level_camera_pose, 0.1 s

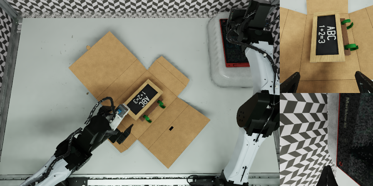R 380 730 511, 2 63 77, -1 77 -63, 0. L -62 764 100, 51 68 53, 71 1 -70, 91. Camera 851, 1 97 25, 100 -1 0
R595683378502563577499577437000 L484691275551568553571501430091

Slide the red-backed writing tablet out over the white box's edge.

R594684381503561579498579439000 L484691275551568553571501430092
